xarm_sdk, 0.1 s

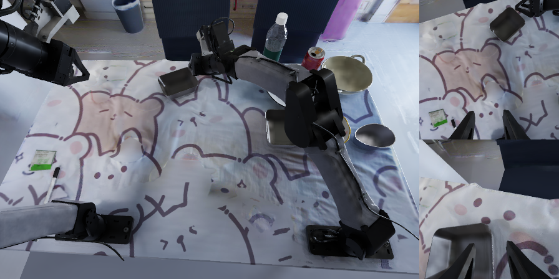R 541 97 76, 55 56 -62, 41 -82 -39, 39. L 270 299 310, 46 -12 -88, -27 -96 -1, 34. Camera -32 5 617, 46 5 -89, 5 -100 -3
right.set_servo_cartesian([541.2, 97.1, 75.8, -147.9, -43.0, 3.4])
right.set_gripper_position(359)
left.set_servo_cartesian([270.2, 299.5, 309.9, -179.0, -28.0, -16.4])
left.set_gripper_position(313)

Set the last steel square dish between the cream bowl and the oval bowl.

right.set_servo_cartesian([544.2, 103.8, 69.1, -146.3, -44.7, 1.8])
right.set_gripper_position(416)
left.set_servo_cartesian([270.4, 299.5, 309.6, -179.0, -27.9, -16.4])
left.set_gripper_position(312)
